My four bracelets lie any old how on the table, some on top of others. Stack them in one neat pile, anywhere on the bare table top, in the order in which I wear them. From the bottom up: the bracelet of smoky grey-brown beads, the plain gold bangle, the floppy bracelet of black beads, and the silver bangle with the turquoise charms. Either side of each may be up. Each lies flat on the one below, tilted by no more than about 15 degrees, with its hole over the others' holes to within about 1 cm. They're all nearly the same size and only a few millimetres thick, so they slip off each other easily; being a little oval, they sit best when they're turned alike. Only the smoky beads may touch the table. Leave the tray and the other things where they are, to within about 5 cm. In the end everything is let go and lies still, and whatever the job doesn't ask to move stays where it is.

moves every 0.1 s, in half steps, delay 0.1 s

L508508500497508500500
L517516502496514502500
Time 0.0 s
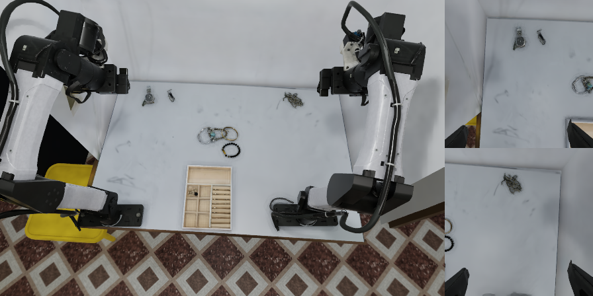C563 R575644366501588547600499500092 L422644368501587549600500499092

L533530502493528502500
L544538505490538502500
L551546506489546503500
L556548507489550503500
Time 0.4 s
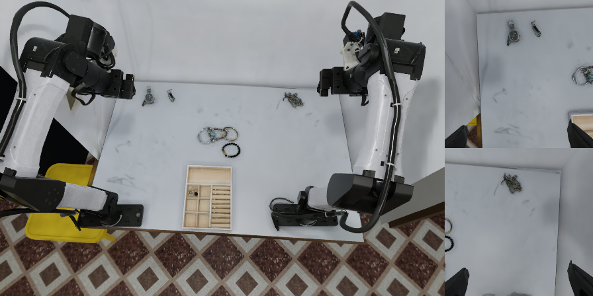C563 R575644366501588547600499500092 L426649368505590544599501487092

L558548507489554503500
L560546505489554501500
L558546504489554501493
L558548504490554502493
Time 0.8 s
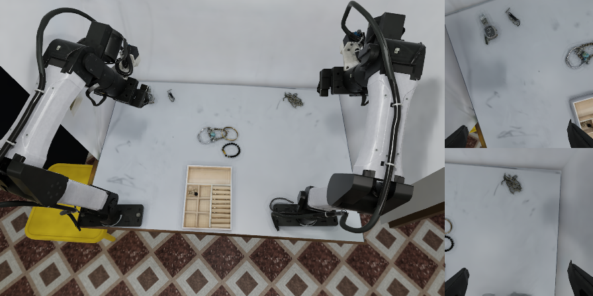C563 R575644366501588547600499500092 L432657369512593536594501466092

L558548504490556505500
L558546504492556506500
L557546502493556507500
L555546504493554507500
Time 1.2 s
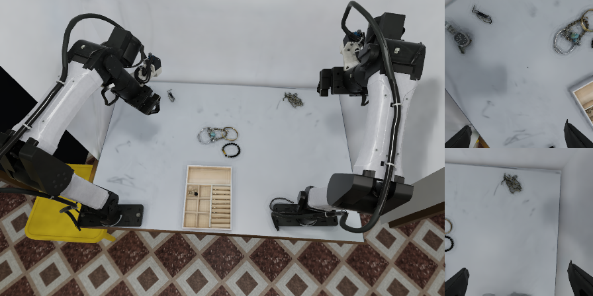C563 R575644366501588547600499500092 L440665369517595525582501443086

L554546503493554507500
L554548505493554507500
L555546504493554507500
L555546504495554506500
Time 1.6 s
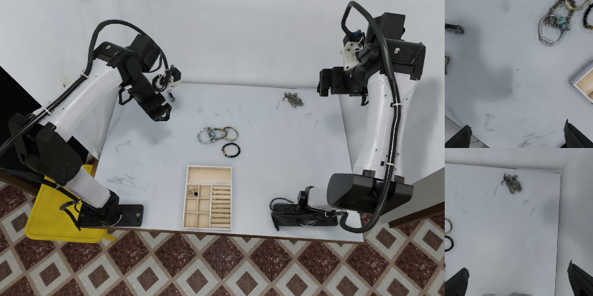C563 R575644366501588547600499500092 L449675369517598513562500421086

L557542508496554504500
L557538511498554506500
L559536512500554506500
L562530518504554504500
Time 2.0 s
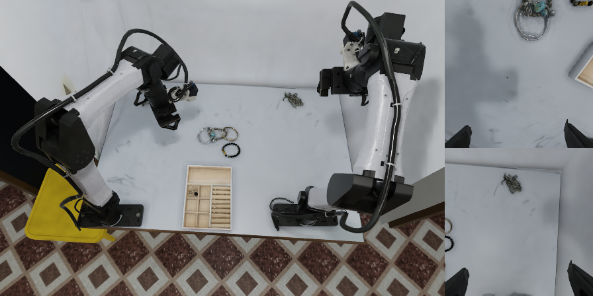C563 R575644366501588547600499500092 L456685369512599502539497408086

L561528519507552504500
L561528522507552507500
L561534522509552508500
L562538523509554508500
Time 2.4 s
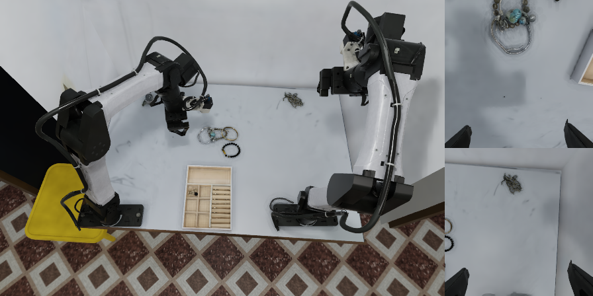C563 R575644366501588547600499500092 L464693369507600497514496401086

L561540525508554509500
L558536525509552508500
L544520523509538505500
L541514520509528502500
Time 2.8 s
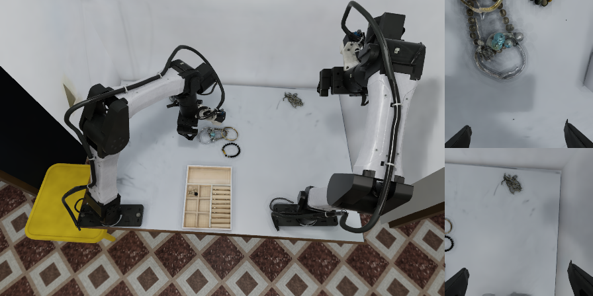C563 R575644366501588547600499500092 L472702370500600495488495401086

L541510523508520500500
L541514520507518498500
L538514518507514498500
L532506518507512498500
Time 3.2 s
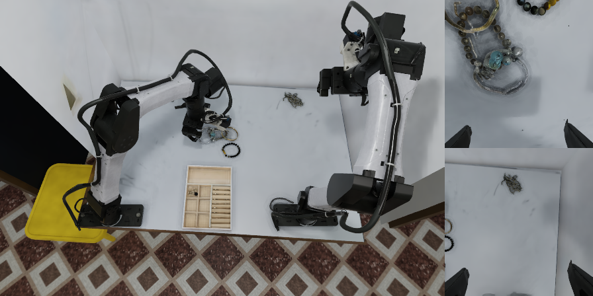C563 R575644366501588547600499500092 L475706371497600495478495403086

L531502517507508495500
L529502518507506495500
L531502517507504495500
L532504515505502497500
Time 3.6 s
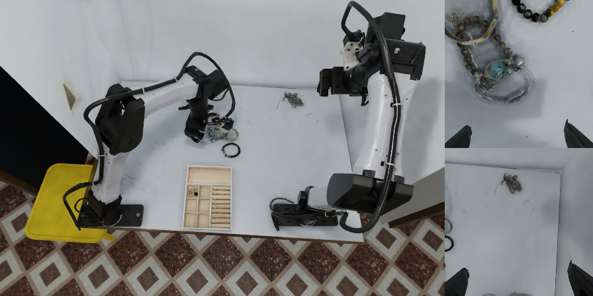C563 R575644366501588547600499500092 L477708371496600496475495403086

L532504515507502495500
L526500515507502495500
L522496514505500494500
L519494514504500496500
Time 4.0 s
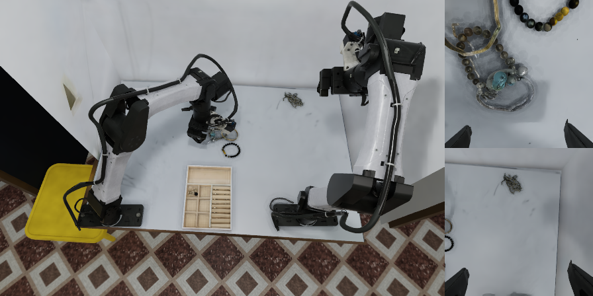C563 R575644366501588547600499500092 L479710371496600496474495404086

L519494514504500496500
L518494513504500496500
L516492512504500496500
L515492508
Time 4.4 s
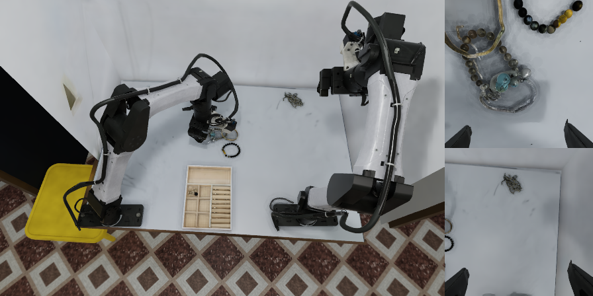C563 R575644366501588547600499500092 L480710372497600497473496404086

L512496505
L506500502
hold
hold
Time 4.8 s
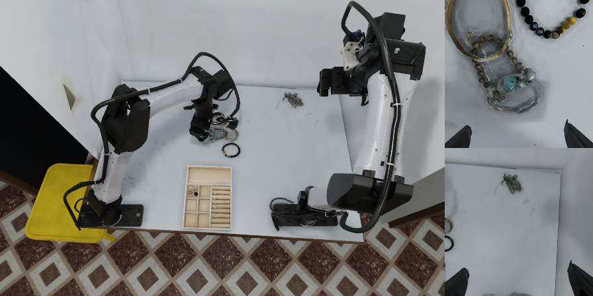C563 R575644366501588547600499500092 L481709373498600498473497404086

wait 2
L500512503500500492500
L499524507499500486500
L493538496492502485500
L482538487488504487500
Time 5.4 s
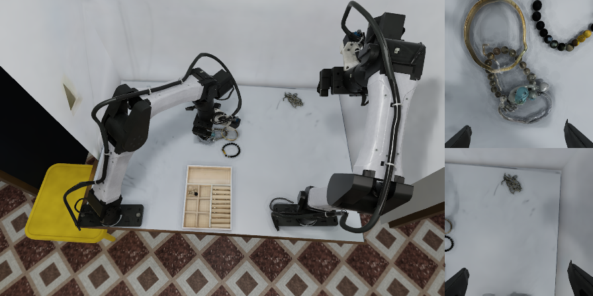C563 R575644366501588547600499500092 L484711375504600501473502404086

L482524490489504488500
L485518487491502492500
L488512487494502495500
L489514485494502498500
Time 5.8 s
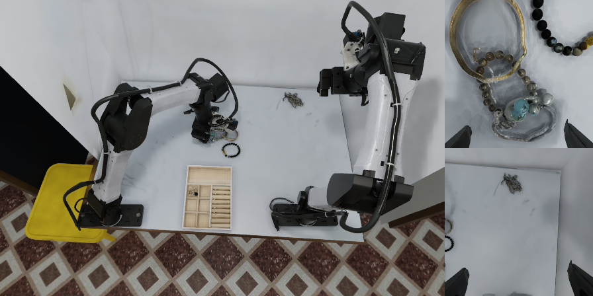C563 R575644366501588547600499500092 L484717375509600498473500404086

L488510487
L488514487
L488518487
L488524484
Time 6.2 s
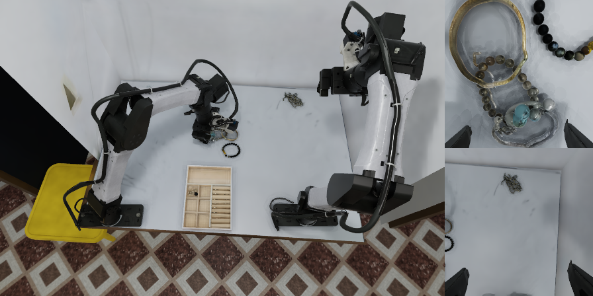C563 R575644366501588547600499500092 L485717375511599498473501404086

L485522484495502503500
L483520483495502503500
L483518483495502503500
L482516484493502505500
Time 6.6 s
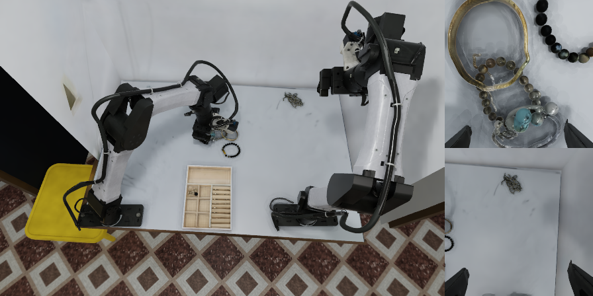C563 R575644366501588547600499500092 L485718375511599498473502404086

L484512485495502503500
L484512485495502503500
L488510487495502503500
L494502492
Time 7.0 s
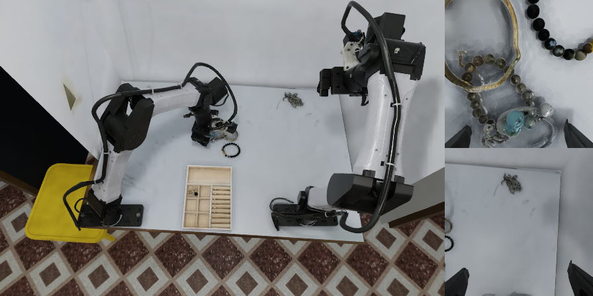C563 R575644366501588547600499500092 L484720374510599497473500404086

L497500497
L497500497
hold
hold
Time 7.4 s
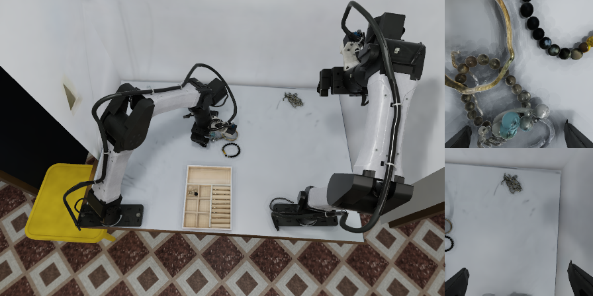C563 R575644366501588547600499500092 L484720373510599496472499404086

L493498502
L488498505
L489498506
L489498506
L489498506
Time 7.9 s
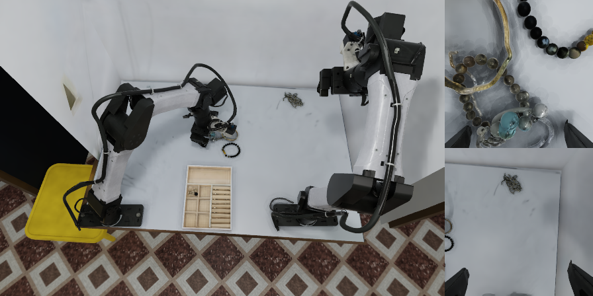C563 R575644366501588547600499500092 L483721373510599495471498404086

L489498506
L490498505
L490498505
L493498505
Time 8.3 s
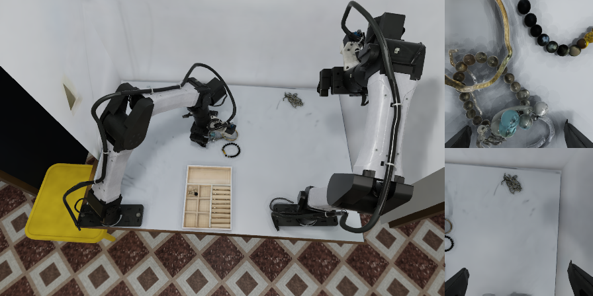C563 R575644366501588547600499500092 L483721373511599495471498404086

L495498503
L497498503
L497498503
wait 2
L499498501500498500477
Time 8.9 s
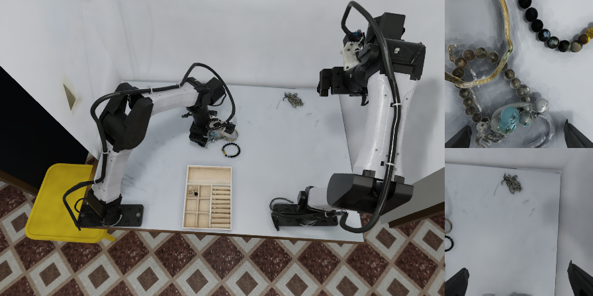C563 R575644366501588547600499500092 L482721373510599495471498404086

L500498500500498500477
L503498500500500497488
L507498498500500497495
L505498497499500499495
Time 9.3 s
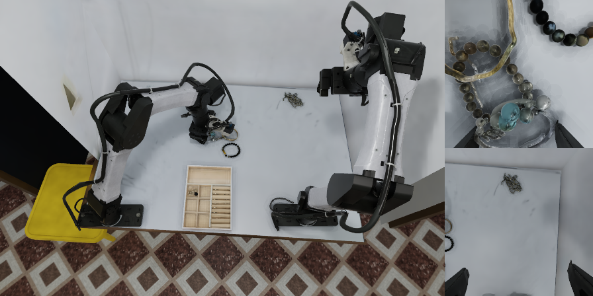C563 R575644366501588547600499500092 L481721374509599496472499404068

L505498497499500499495
R485514502497500500500 L506490500500502497505
R466528505493500499500 L507482501
R449542509489502501500 L507472501
R443546510489504501500 L509464502
R448546510490508499500 L515458508504502496500
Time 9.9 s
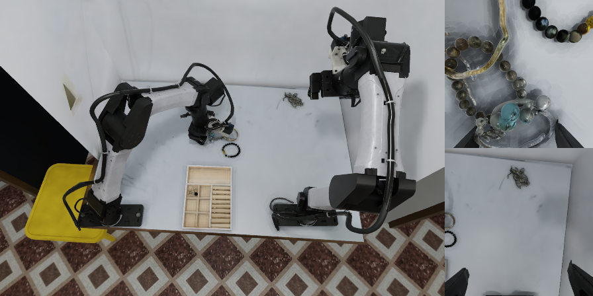C563 R568650366499591542600499503092 L480720373507600494472496404068

R448550510489508498500 L513436512507498493500
R447554512487510499500 L512414513509496490500
R447554512487510499500 L511400515511492488500
R447554512487510499495 L502392515512488489500
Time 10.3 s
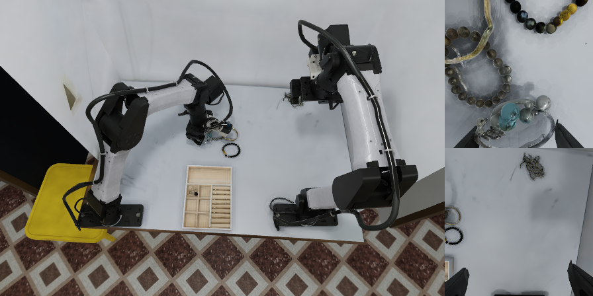C563 R558659368499594535600499504092 L478715371506599492474493404068

R444552512487510499495 L492394512509484490500
R441552512487508499500 L486394509508482491500
R462536509493508499500 L496418513511486491500
R462536509493508499500 L483434507511486491500
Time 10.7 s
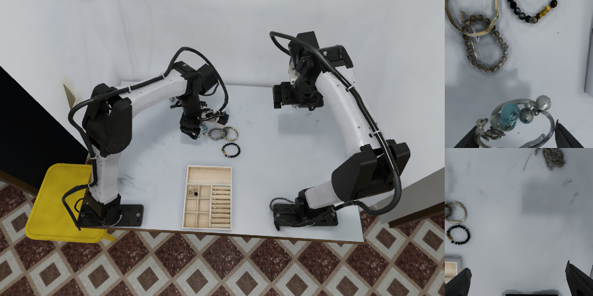C563 R549668369499596526600500504088 L475701370507600493481494402068

R455540511493508499500 L460446494509484492500
R441554512489506498500 L435450482507482495500
R459540507490506499500 L453466487503486497500
R461538508491506498492 L452482484503488497500
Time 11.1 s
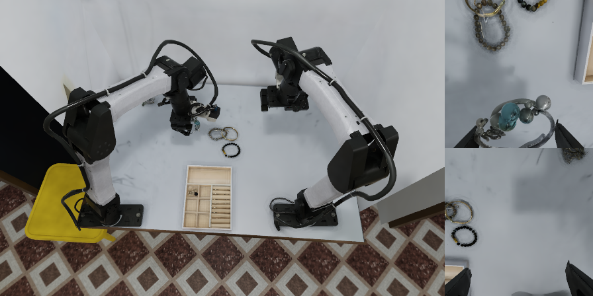C563 R541675370500598520600499503088 L468693368510599498490499401068

R452538511493506499492 L441498477500488500500
R438550512490504499500 L425496470500486500500
R455536511492504500500 L451488486505490497500
R455534511493504502500 L453488487505490497500
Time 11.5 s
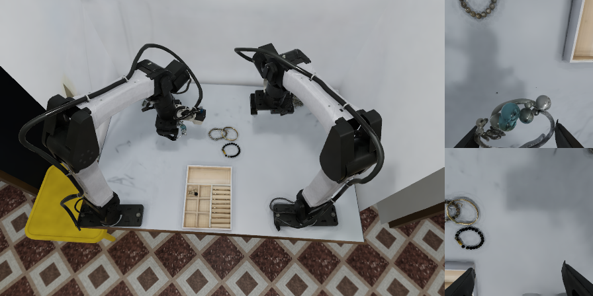C563 R534683371502599514600498502080 L457693363509599496497496400068

R446534513493504502500 L444496482504490498500
R431544514492502503500 L428498476504486498500
R444528515495502506500 L450494487505492497500
R442524518496504507500 L453492487505494497500
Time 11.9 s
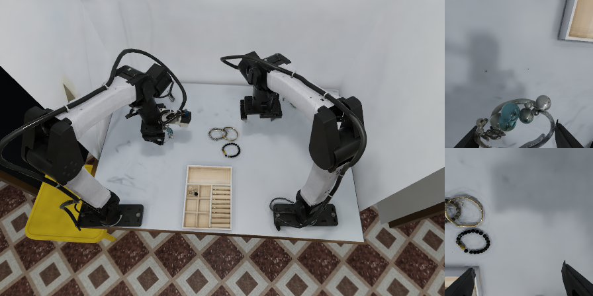C563 R527691371504600506600496503080 L446692358510599498506497400068

R432524522496504507500 L445496483504496498500
R421536523495502506500 L435498480503494500500
R440526516498502506500 L458496487
R448518516500504506500 L473498492
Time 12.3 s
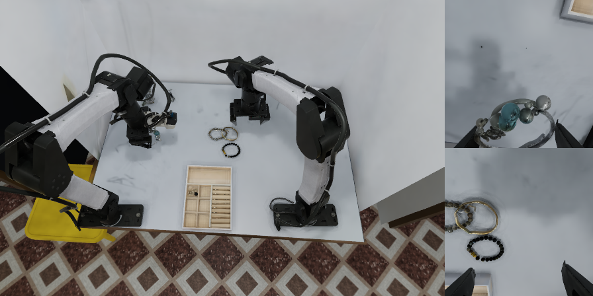C563 R519698372504600500600496503080 L436691355511599500513499401068

R451510518502504507500 L481500494500506500500
R447516520502502507500 L481498494
R451516516500502506500 L486498495501506499500
R458512514502502504500 L488498495501506499500
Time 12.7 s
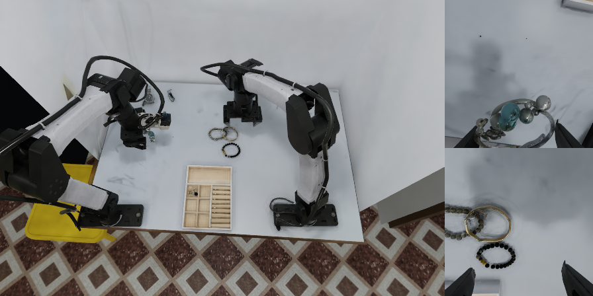C563 R514703373503600498600497502080 L433692354511599501514499401068

R463504515503502505500 L493498496501506499500
R465502515505502507500 L497498497500506500500
R465502515505502507500
R465502515505500507500
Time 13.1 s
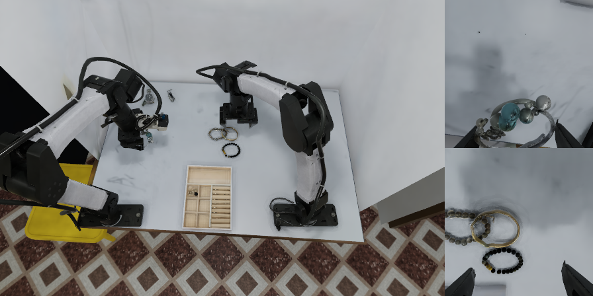C563 R512705374503600497600497501080 L431691353511599501513500401068

R464504513503500505500
R467502513504500504500
R472498513504502504500
R477494511506502505500
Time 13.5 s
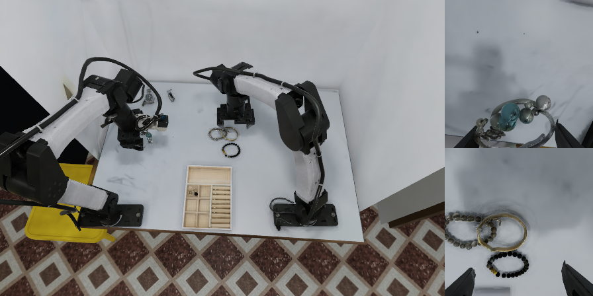C563 R509707374503600496600497502080 L431691353511599501512499401068

R480492514506502505500
R481492512506500505500
R482492511504500504500
R484492509
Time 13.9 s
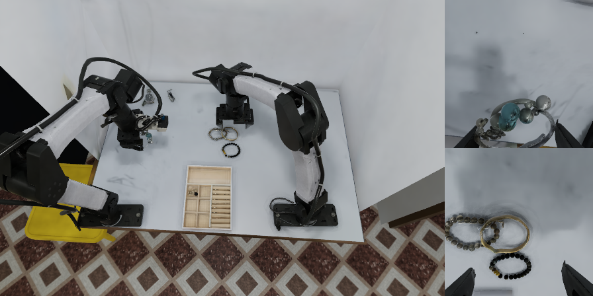C563 R508707375502600498600498501080 L431691353511599500511499401068

R489496506
R496500502
hold
hold
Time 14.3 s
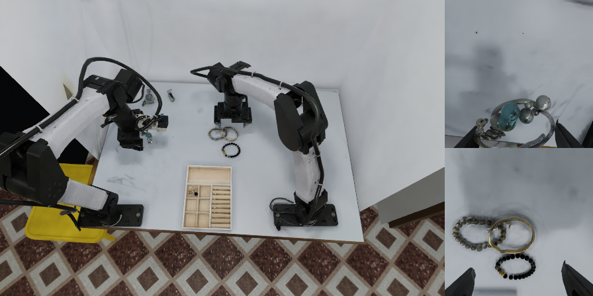C563 R507706376501600499600499501080 L431691353511599500511499401068

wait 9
R499516501500498508500
R497534503501498514500
R505548491497498516500
R513548479494496513500
R514536481492496512500
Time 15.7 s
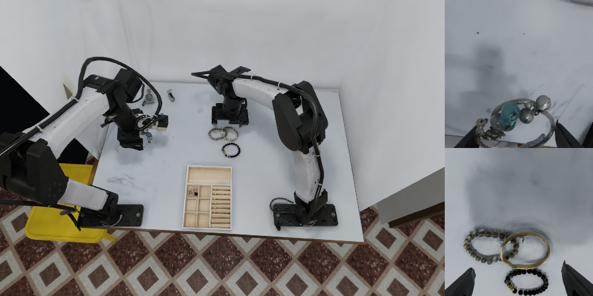C563 R503712378493600503600507501080 L431691353511599501511500401068

R512526481493496507500
R510518482496496504500
R510518482
R512514484
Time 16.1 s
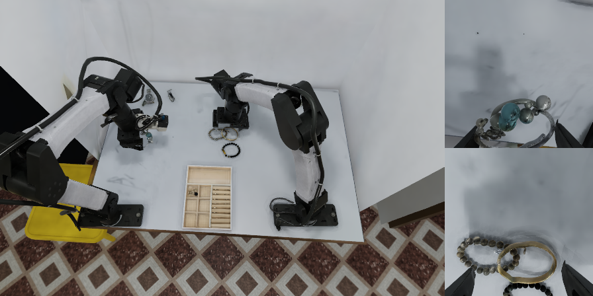C563 R503716377488599502599512502080 L431691353511599501511499401068

R513516485
R513520485
R515526484496498496500
R517524483496498496500
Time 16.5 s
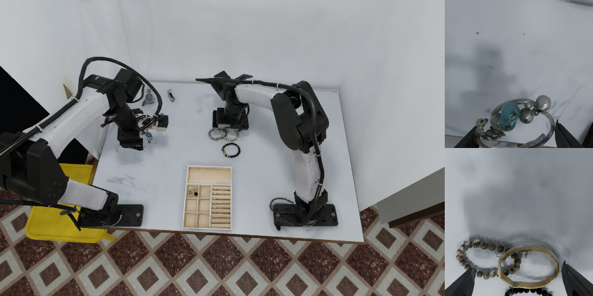C563 R502717378487599503599513502080 L431691353511599501511499401068

R517522483494498495500
R519520482493498496500
R517516483493498496500
R517516483494498495500
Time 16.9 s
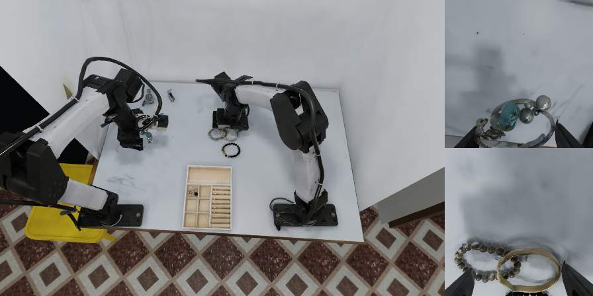C563 R502718378487599503599513502080 L431691353511599501511499401068

R517516483494498495500
R516514485496498496500
R515512486496500496500
R512510487496500496500
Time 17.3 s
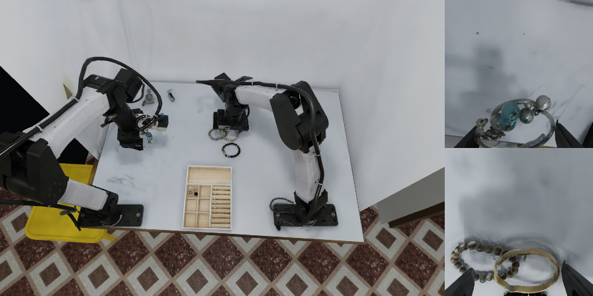C563 R503719376488599501599512503080 L431691353511599501511499401068

hold
hold
R503498500500500500478
R503498500500500500478
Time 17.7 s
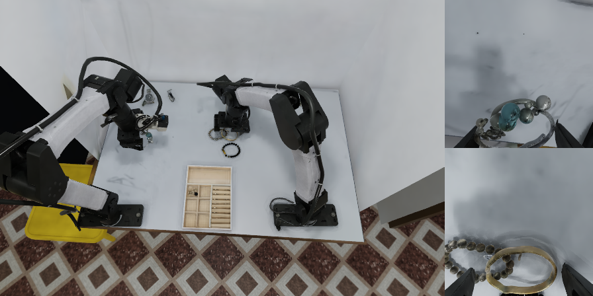C563 R504720375489599500599511503074 L431691353511599501511499401068

R499498501500500500490
R499496501500500500495
R500496503500500500495
R497496503500500500495
R499488504501500501505
R496480507
R496468507
